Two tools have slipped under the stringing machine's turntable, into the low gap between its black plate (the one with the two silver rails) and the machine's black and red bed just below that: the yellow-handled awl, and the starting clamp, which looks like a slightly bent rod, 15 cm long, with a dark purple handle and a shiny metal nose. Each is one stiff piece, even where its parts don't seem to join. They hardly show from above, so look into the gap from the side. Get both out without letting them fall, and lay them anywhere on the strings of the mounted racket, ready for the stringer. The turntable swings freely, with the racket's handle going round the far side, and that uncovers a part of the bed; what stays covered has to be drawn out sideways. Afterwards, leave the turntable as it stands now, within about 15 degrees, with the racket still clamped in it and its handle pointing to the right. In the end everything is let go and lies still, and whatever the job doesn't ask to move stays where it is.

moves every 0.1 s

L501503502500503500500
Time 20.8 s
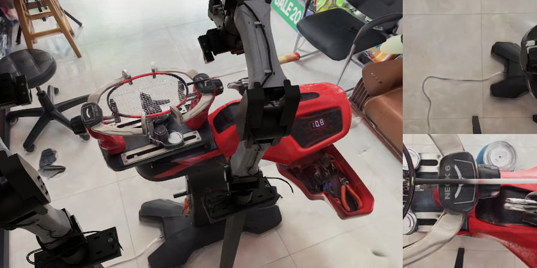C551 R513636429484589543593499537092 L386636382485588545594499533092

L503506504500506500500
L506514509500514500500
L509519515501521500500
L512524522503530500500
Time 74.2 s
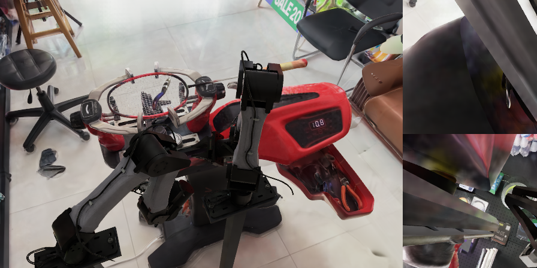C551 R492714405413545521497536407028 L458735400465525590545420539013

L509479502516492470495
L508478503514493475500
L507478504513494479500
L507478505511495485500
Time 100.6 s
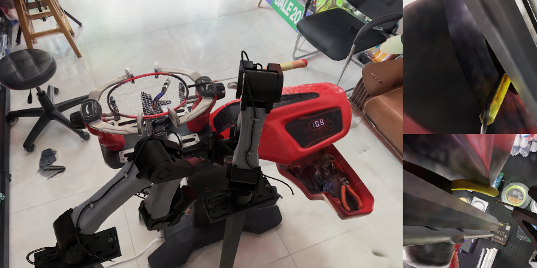C551 R492714405413546521497536407028 L464734397474524594548419534037

L497491506489505527500
L496492506488506527500
L496492507488506527500
L497492507488507527500
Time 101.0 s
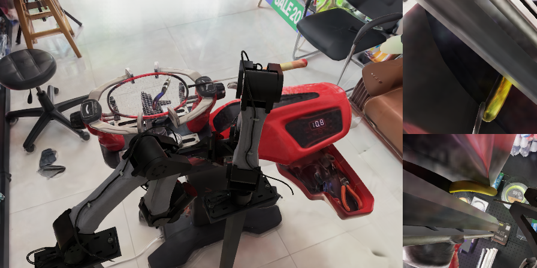C551 R492714405413546521497536407028 L464734398475529592568437538037

L497492507488507526500
L498492506488508526500
L497493506487508526500
L497492507487508526500
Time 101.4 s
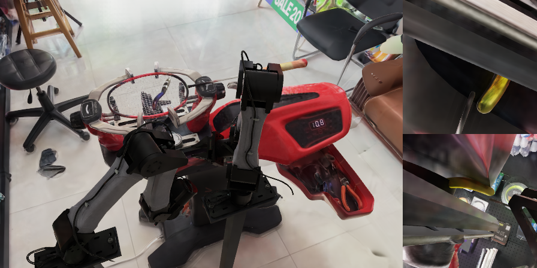C551 R492714405413546521497536407028 L464734399475534591583458538037

L497492507488508526500
L496491507488508526500
L498491507490507524500
L499490508491506521500
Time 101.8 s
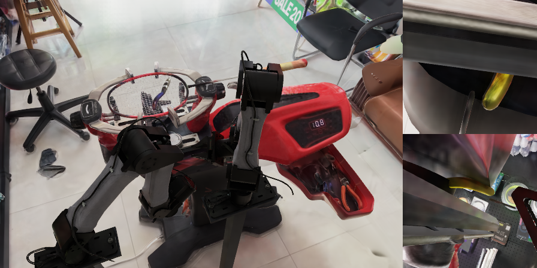C551 R492714405413546521497536407028 L463736399474541588594489533037

L501488509494504516500
L502487509496503512500
L502486509499501507500
L502486508501500503500
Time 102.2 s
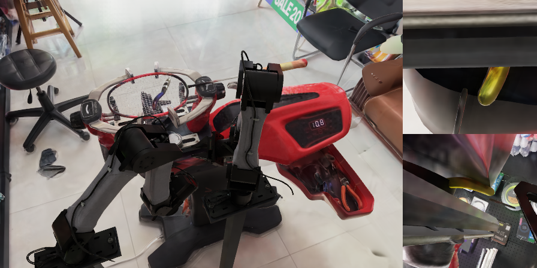C551 R492714405413546521497536407028 L463736399473544586596503528037

L502485509
L502484509503498499500
L502484509504498499500
L502486508504498498500
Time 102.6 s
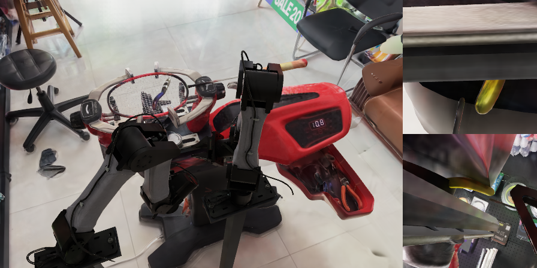C551 R492714405413546521497536407028 L463735400473544586596504528037

L501491505503498499500
L499495503
L498496502
L498497501
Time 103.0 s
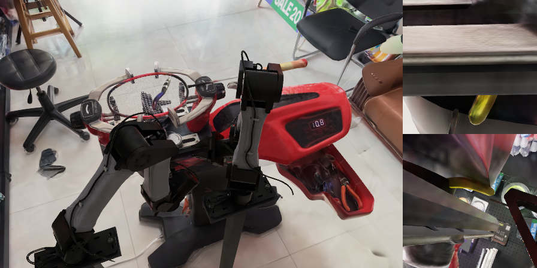C551 R492714405413546521497536407028 L463733401473543586596503529037

L499498500
hold
hold
hold
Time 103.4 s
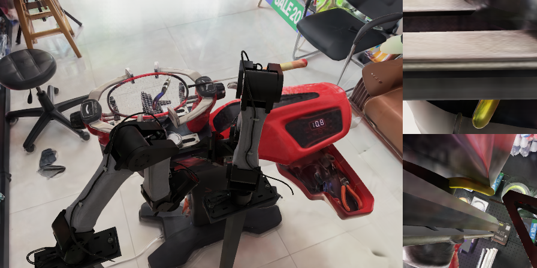C551 R492714405413546521497536407028 L463733401472542586596503529037

hold
L501500500500500499509
L501500500500500499509
L501500500500500499505
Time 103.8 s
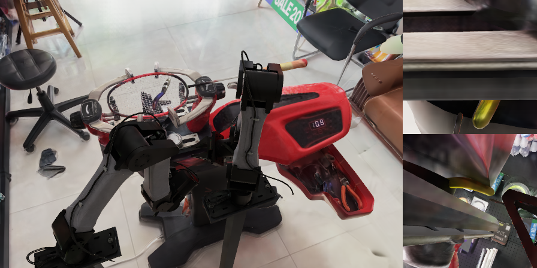C551 R492714405413546521497536407028 L463733401472542586595503530045

hold
hold
hold
L500500501501502500500
L500500502501504501500
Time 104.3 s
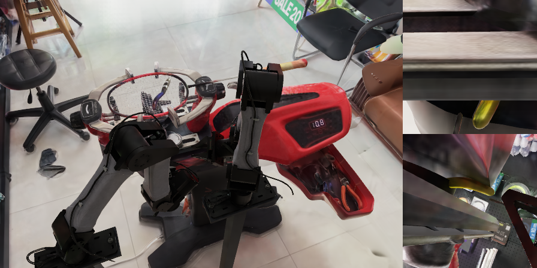C551 R492714405413546521497536407028 L463732401472541587596503530045

L500500504503507501500
L497501506504509501500
L496503508504510501500
L496508508503510502500
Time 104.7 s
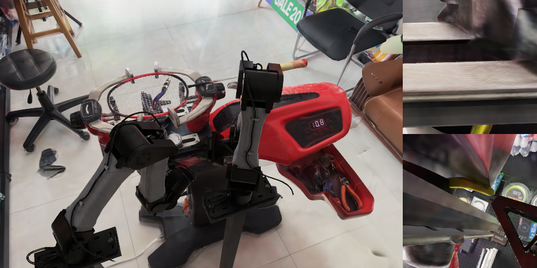C551 R492714405413546521497536407028 L462730404476537590597502525045

L499508508501509502500
L501507509500508501500
L501507509500506501500
L500510508499505501500
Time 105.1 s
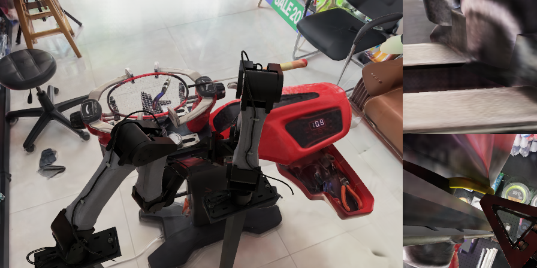C551 R492714405413546521497536407028 L462730407479534591598502522045

L500512507498505501500
L501511508498505500500
L501511506498504500500
L501510506499504500500
